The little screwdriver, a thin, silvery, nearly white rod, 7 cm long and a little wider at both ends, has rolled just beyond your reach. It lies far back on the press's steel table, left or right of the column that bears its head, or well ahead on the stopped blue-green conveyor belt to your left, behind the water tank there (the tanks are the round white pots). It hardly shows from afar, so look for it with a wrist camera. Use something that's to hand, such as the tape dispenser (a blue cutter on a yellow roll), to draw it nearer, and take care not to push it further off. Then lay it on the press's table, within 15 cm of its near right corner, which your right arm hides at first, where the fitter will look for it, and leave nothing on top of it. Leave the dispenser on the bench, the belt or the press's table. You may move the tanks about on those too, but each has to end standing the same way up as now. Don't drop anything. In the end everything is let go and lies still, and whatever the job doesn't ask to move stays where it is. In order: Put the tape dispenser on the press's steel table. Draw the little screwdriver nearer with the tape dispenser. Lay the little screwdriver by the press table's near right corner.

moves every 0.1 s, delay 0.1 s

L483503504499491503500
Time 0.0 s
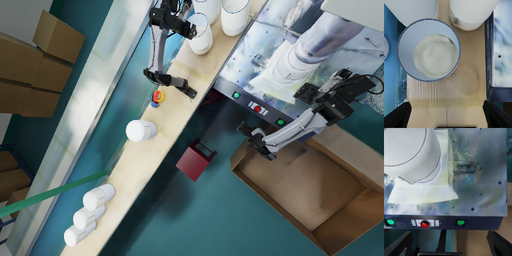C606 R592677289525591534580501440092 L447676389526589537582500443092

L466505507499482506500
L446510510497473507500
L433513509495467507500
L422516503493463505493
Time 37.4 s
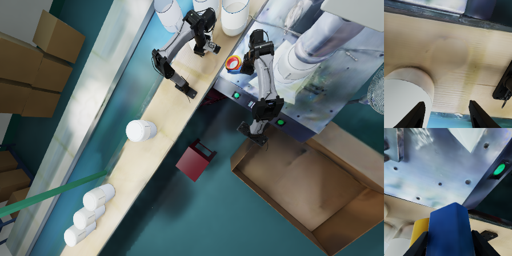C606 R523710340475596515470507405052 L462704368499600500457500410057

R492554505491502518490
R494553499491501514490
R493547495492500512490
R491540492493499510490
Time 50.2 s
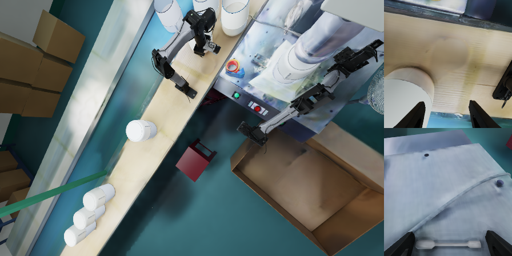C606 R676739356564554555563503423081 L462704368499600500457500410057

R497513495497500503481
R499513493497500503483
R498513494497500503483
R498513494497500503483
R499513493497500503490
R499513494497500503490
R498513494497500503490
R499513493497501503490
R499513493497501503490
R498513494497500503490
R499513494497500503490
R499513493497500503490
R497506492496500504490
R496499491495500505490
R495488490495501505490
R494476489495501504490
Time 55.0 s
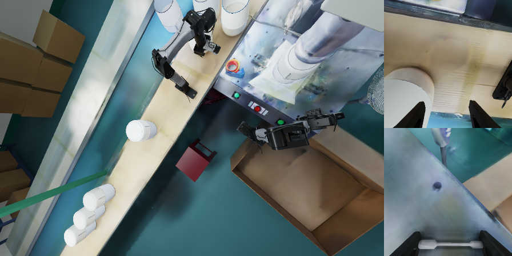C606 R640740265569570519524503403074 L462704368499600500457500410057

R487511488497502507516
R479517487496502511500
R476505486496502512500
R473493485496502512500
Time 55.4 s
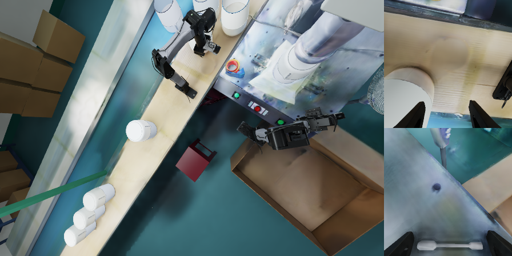C606 R640740265569570519524503403091 L462704368499600500457500410057

R471480485496502512500
R473466485497502509500
R483451488499502503500
R494437490501503497500
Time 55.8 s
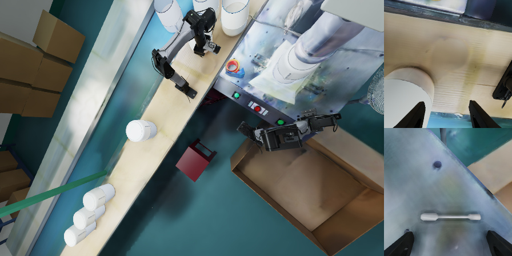C606 R631741263557580516525502403091 L462704368499600500457500410057

R508422495503503488500
R517414497505503482500
R516430496504503483500
R513447496504503486500
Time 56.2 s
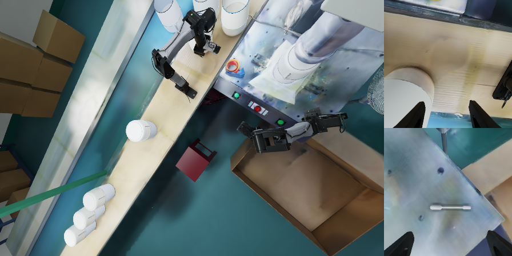C606 R630728263557580516525502403091 L462704368499600500457500410057

R510459495503503488500
R510462495503503488500
R513460496503503486500
R514459496504503486500
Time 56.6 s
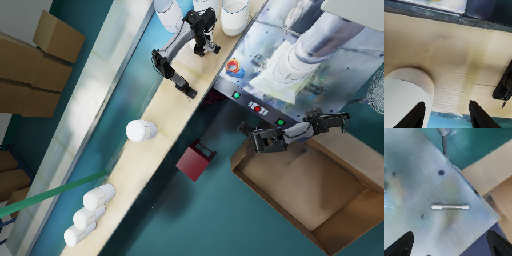C606 R630726262557581516525502403091 L462704368499600500457500410057

R514460497503503486500
R512467497503502488500
R507480499502501492500
R505491500501501496500
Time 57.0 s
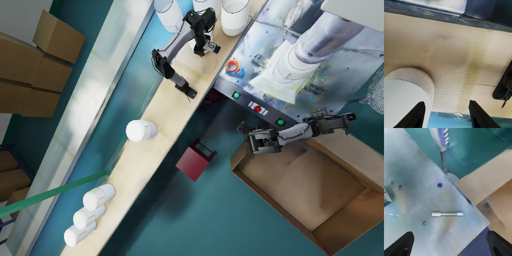C606 R632718261564575517523502403091 L462704368499600500457500410057

R503496501
R503498501
R502498501
R502499501
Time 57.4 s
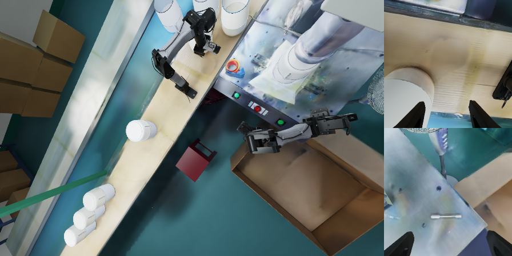C606 R633716261566573517523502403091 L462704368499600500457500410057

hold
hold
hold
hold
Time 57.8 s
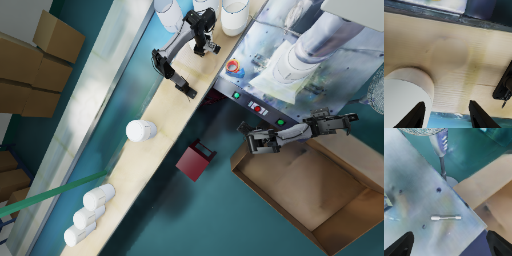C606 R633716261567573517523502403091 L462704368499600500457500410057

hold
hold
hold
hold
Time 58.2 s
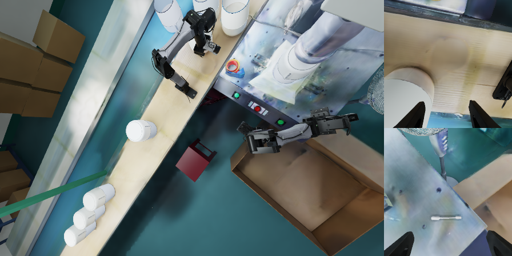C606 R633716261567573517523502403091 L462704368499600500457500410057

hold
hold
hold
hold
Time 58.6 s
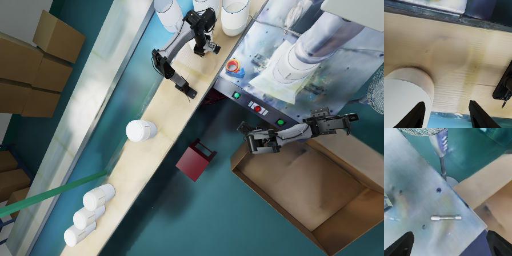C606 R633716261567573517523502403091 L462704368499600500457500410057

hold
hold
hold
hold
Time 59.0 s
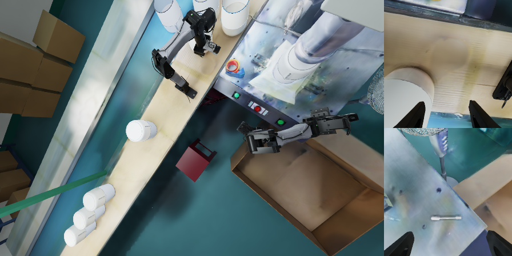C606 R633716261567573517523502403091 L462704368499600500457500410057

done
